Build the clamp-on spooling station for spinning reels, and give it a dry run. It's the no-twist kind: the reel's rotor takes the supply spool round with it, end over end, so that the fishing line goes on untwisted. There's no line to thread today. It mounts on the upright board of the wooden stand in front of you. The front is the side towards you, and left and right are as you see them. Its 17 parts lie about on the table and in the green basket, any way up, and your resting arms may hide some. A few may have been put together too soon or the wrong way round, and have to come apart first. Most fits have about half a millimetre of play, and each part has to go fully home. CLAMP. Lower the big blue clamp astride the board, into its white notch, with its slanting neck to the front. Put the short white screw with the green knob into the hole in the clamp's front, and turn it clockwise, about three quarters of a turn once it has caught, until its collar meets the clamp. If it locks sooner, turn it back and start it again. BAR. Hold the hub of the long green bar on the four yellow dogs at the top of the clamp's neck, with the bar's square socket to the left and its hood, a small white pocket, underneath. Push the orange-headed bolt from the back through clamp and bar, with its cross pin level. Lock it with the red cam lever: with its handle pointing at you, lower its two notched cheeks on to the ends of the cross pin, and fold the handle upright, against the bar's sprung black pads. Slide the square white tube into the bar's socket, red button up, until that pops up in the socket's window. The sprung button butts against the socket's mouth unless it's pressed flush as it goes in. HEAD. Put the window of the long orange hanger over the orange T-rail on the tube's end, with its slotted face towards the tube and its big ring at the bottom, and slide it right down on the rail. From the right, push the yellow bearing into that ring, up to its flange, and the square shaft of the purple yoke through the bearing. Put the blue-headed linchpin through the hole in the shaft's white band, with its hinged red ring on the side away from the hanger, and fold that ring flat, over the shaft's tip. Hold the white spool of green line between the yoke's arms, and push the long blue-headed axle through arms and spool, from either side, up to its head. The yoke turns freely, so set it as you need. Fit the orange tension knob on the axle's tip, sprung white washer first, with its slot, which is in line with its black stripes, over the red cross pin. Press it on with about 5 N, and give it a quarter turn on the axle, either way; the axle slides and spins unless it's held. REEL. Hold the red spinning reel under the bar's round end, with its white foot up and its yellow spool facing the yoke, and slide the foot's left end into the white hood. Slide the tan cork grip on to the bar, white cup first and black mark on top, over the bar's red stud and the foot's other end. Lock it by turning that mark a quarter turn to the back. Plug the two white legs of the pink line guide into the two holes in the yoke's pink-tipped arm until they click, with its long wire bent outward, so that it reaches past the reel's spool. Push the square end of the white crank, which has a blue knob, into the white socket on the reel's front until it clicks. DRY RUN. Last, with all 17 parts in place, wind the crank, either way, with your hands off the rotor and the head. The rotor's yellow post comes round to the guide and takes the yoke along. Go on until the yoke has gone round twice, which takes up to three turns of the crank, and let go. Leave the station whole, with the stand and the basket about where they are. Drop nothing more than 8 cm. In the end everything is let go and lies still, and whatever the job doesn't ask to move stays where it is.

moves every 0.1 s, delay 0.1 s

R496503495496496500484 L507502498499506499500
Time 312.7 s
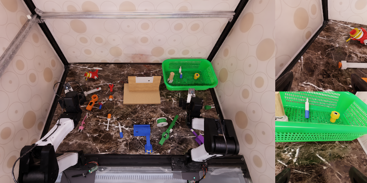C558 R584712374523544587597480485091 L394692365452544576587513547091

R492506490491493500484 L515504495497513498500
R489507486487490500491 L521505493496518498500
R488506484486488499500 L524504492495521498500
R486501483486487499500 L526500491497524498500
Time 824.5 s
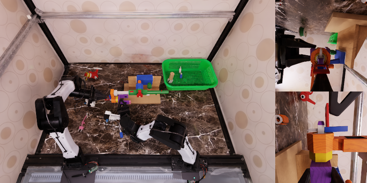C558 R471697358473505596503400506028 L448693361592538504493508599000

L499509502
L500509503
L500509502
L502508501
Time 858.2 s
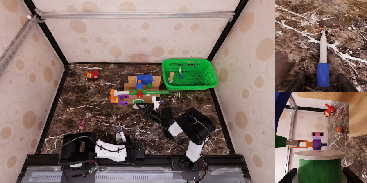C558 R495699350415504553507600503070 L470727313481565573596498526052

hold
hold
hold
L501500500500500499460
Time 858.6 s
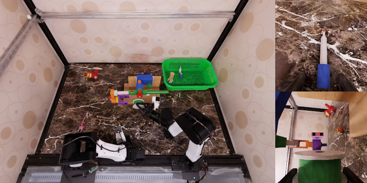C558 R495699350415504553507600503070 L470726313481565574596498527052

L501500500500500499460
L501500499500500500467
L501500499500500500484
L500500499500500500484
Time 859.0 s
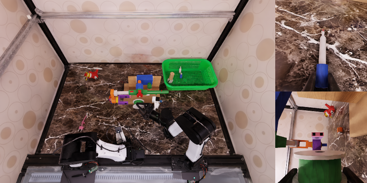C558 R495699350415504553507600503070 L470727313482565574596497527017

L500500499500500500484
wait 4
R492499506501499499490 L501492497
R483498512 L503485495
R482497516 L503482494
R485503515 L502481494
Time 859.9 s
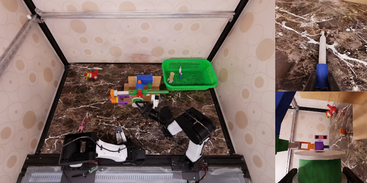C558 R493696353415502553506600506070 L471725313481565574596497527017

R492514509497500497490 L502481495499500498490
R496519504496501496490 L505481495499501497490
R498518501496501496490 L510477497501503491490
R498514501497500497490 L514475498502505487490
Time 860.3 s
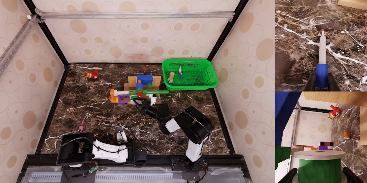C558 R491694356415501553505600506070 L473721312483565574596496526017

R498513500498500497490 L514474504504505481490
R498512500498500497490 L512476509505505476490
R498511500 L510479512506506475490
R498507500 L512479513507506474490
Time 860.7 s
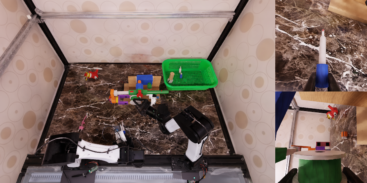C558 R491696356415503553507600505070 L476714312498565576595477522017

R499503500 L515478514508507473490
L516477514508507472490
L517476513508508472490
L519475511507508471490
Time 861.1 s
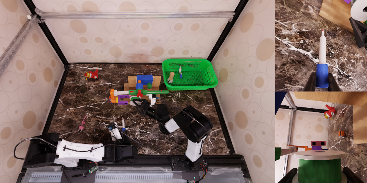C558 R490698356416505553508600504070 L476710315516559579587454516017

L519474510507509470490
L518473510507509470490
L517472510507509470490
L518470509507509470490
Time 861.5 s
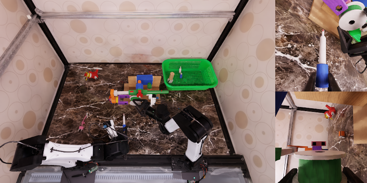C558 R490698356416505553508600504070 L477706319533548582574434509017

L518473505506508476490
L514477504506508480490
L510481504505507483490
L505486505504505485490
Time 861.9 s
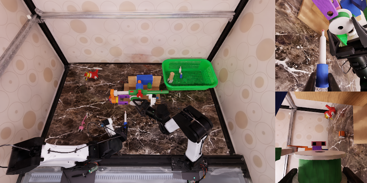C558 R490698356416505553508600504070 L478703321543538582562422504017

L505486504504505487490
L506486504504505487490
L505489504505504488490
L505489503504504490490
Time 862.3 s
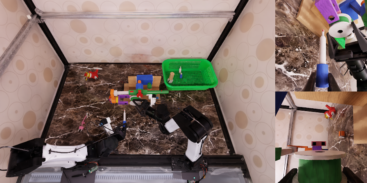C558 R490698356416505553508600504070 L477703323546534582557418502017

L507488501504504492490
L507485500504504492490
L507487499503504493490
L506489499503504494490
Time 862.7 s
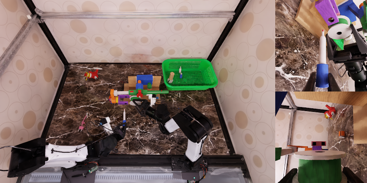C558 R490698356416505553508600504070 L477703324547531583554416501017

L506490499502504495490
L505490499502503495490
L504491500502502496490
L502493500501501497490
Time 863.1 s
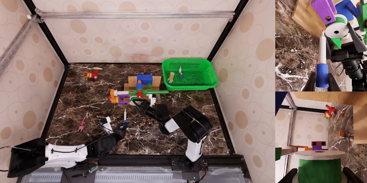C558 R490698356416505553508600504070 L478702324550529582552415499017

L501497500
hold
hold
hold
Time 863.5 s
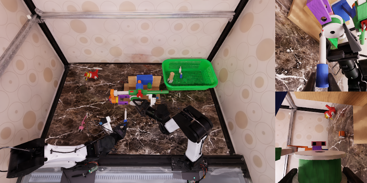C558 R490698356416505553508600504070 L479700324551527582550413498017

hold
R499499502
R498499504500499501490
R497499505
R497501505500498501490
R499504505
R500504506
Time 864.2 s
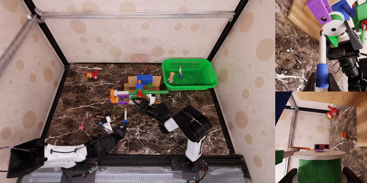C558 R489697357415503553507600505070 L479700324551527582550413498017

R497503503
R495502501
R496503500
R496504500498500500490
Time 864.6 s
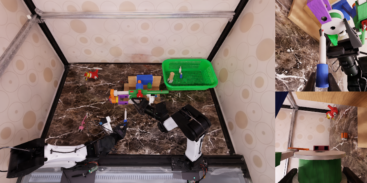C558 R488697358415503553507600506070 L479700324551527581550414498017

R495503500
R494504500
R495505500
R497506500
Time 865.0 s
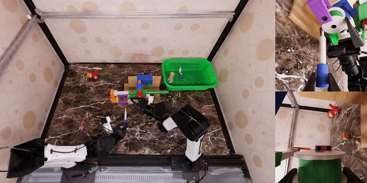C558 R487696358415502552506600507070 L479701324551528581550414498017

R499507500
R500507501
R500507501
R500507501
R500507501
R500506501
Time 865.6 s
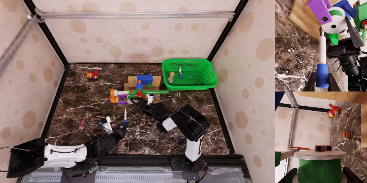C558 R486696357415503552507600506070 L478701324551528582550414498017

R500504501
R500502501
hold
hold
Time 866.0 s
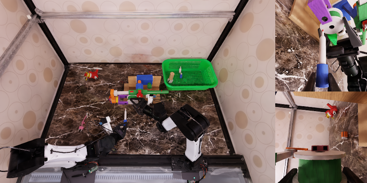C558 R486698358415504552507600504070 L478701324551528582550414498017

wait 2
R497500500
R494500501501501500490
R493500501
R492499500
R492499499
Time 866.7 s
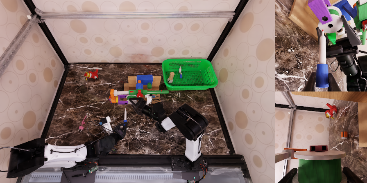C558 R485698358415504553507600504070 L478701324551528582550414498017

R492498499
R492499499
R492499500
R493499500
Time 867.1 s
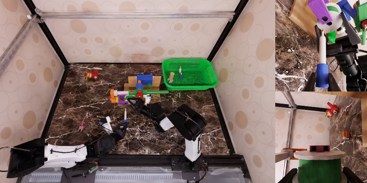C558 R482698358415504553507600504070 L478701324551528582550414498017

R492499500
R492500499
R493500499
R493500499
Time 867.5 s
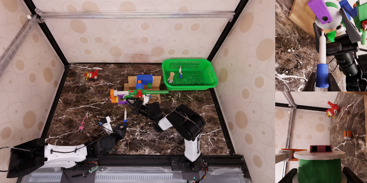C558 R480698358415504553507600505070 L478701324551528582550414498017

R492500499
R492499499
R492499499
R492499498
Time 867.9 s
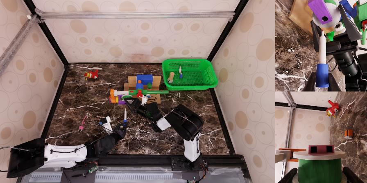C558 R477698358415504553507600505070 L478701324551528582550414498017

R493499499
R496500499
hold
hold
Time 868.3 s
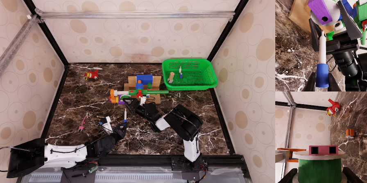C558 R476697357415504553507600505070 L478701324551528582550414498017

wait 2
L501498502502502499490
L503497504503503498490
L502497508503503499490
L500499508502503500490
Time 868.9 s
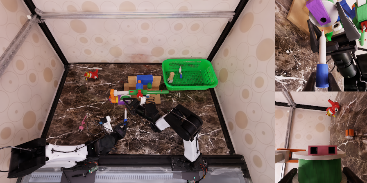C558 R476698357415504553507600505070 L479700325551526582549413497017

L500500507
L500501506501502501490
L500502506
L500501506
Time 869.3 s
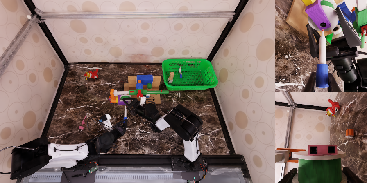C558 R475698357415504553507600505070 L478700328550526582549413497017

L500499506501502501490
L502498503
L503498501
L503498500
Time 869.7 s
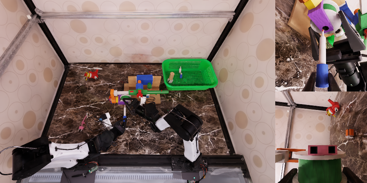C558 R475698357415504553507600504070 L477701330550527583550414497017

L502498500
L502498500
L502498500
L502498500
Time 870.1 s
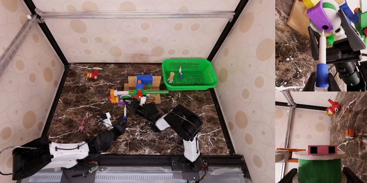C558 R475698357415504553507600505070 L478701330551527582551414497017

hold
hold
hold
hold
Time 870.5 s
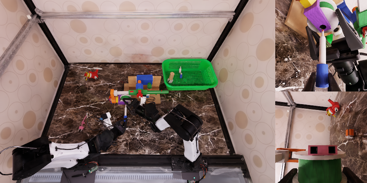C558 R475698357415504553508600505070 L478700330552526582550414496017

hold
L499500501
L498498502500500499490
L498499503
L499500503
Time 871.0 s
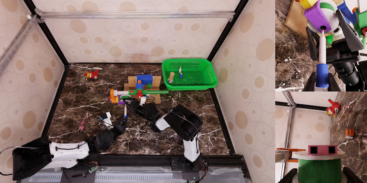C558 R475698357415504553508600505070 L478700330551526582550414496017

hold
hold
hold
hold
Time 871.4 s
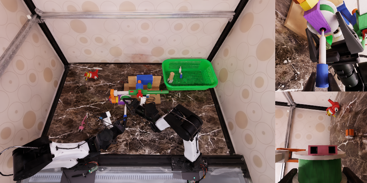C558 R475698357415504553508600505070 L478700331552525582549413495017

hold
L499502500
L499502500
L500501501
L501500502
L502499504
L502498505
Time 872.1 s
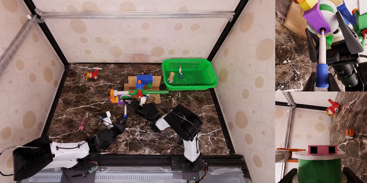C558 R475698357415504553508600505070 L478700331552525582550413496017

L503497505
L503495505
L502497505500501500490
L501498504
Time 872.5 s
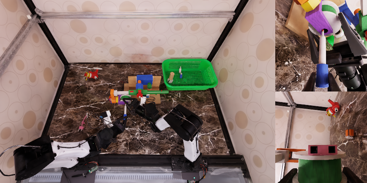C558 R476698358416504553508600505070 L478701333552526581550414496017

L501498504
L501498503
R499500498 L500500500
R499500498
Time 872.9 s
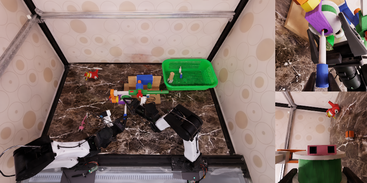C558 R476697358416504554508600505070 L478700333553526581550414495017

R499500498
R499500498
R499500498 L501498502500500500507
R499500498 L502497505501501499500
R499500498 L503495507
R499501498 L503494508502501498500
R498501497 L500500500500500500500
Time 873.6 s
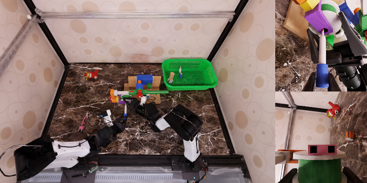C558 R476697358416503555508600505070 L478701333553526580550414495018

R498501497 L500500500
R498501496 L499500499
R498501496
R498501497 L498502494499500500490
R498501497 L497504491
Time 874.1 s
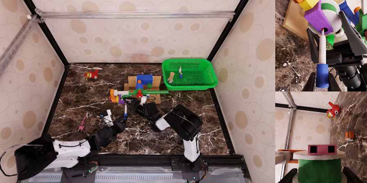C558 R476697358416503555508600505070 L478701333554526580550414494018

R498501497 L497506488498500500490
L497507489
R502501502 L499501496499499499490
R503501503 L499495503500498497490
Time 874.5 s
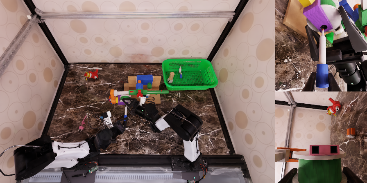C558 R475697357415503552507600505070 L478701331555526580550414494018

R503501503 L499494504500498497490
R503501503 L500494503500498497490
R502501503 L501495503
R502501503 L501495503
R502501503 L501494503
R502501503 L500494502
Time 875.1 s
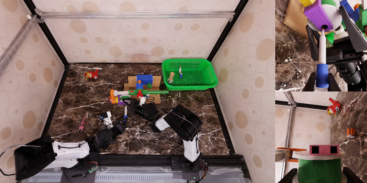C558 R475697357415503552507600505070 L478701331555526580550414494018

R502501502 L500494502
R502501502 L500496502
R501501501 L500497501
L500498501
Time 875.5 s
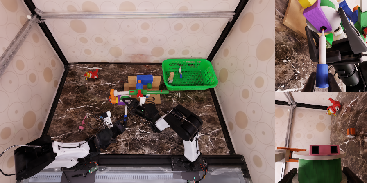C558 R475697357415503552507600505070 L479701331554525580549413495018

hold
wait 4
R502499501
R504499501
R503499501
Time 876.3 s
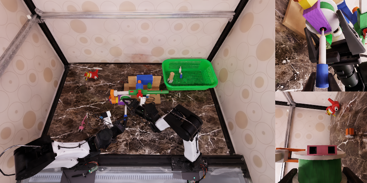C558 R475698357415504553508600505070 L478700332554525580548413495018

R502498500
R501497500
R500497500
R500497500
R500497500
R500497500
R500497500
R500497500
R500497500
R500497500
R500497500
R500497500
R500497500
R500497500
R500497500
R500497500
R500497500
R500498500
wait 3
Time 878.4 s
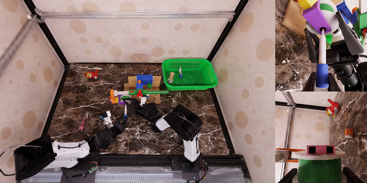C558 R476698357415504553508600505070 L479700332554525581548412495017

hold
L501498502500501500507
L502497504
L503496506501502500500
L505497505501503501500
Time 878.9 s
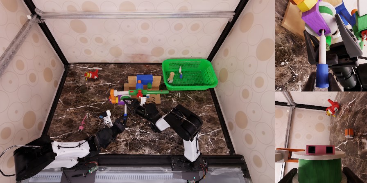C558 R476698357415504553507600505070 L479699333554524581547412494018

L505498505501503501500
L504498506
L503498507
L502497508501501501500
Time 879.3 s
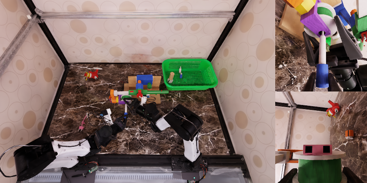C558 R476697358416503554507600505070 L479699335555524580548412494018

L502497508
R498501498 L501497510
R498502498 L500500500500500500500
R498501497 L500500500
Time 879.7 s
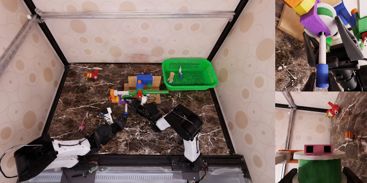C558 R477697358416503555507600505070 L479699336556525579548413493018

R498501497
R498501497
R499500499
R499498500500500500490
hold
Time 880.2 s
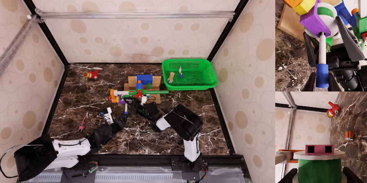C558 R477697358416503554507600505070 L479699336556525579548413493018

hold
R501500502
R501501503
R501501503
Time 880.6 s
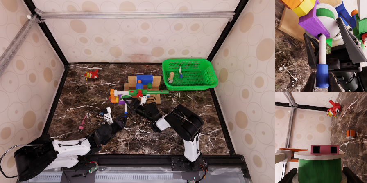C558 R476697358415503553507600505070 L479699336555524580548413493018

R501501503
R501501502
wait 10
L501500497498501501500
L502499495497501501500
L500498497497500501500
L498498501498499500500
L497498504
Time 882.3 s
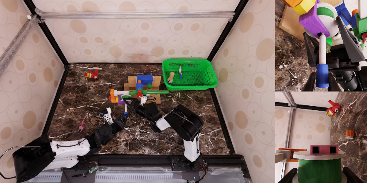C558 R476697358415504553507600505070 L479699335555526579548413495018

L499496505
L501495507501499499500
L502496507
L503497506501501499500
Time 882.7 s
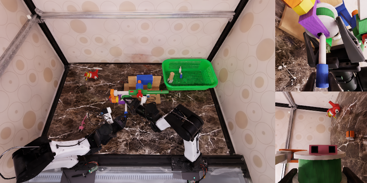C558 R476697358416503554507600505070 L479698336555526579548412495018

L501499505
L499501504500501501500
R499500498 L498502504
R499500498 L497500504
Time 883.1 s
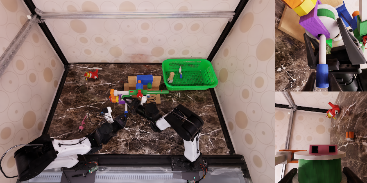C558 R477697358416503555507600505070 L479699337555526580548412496018

R499500498 L496498505
L497496506
L498494506
L501493507502500501500
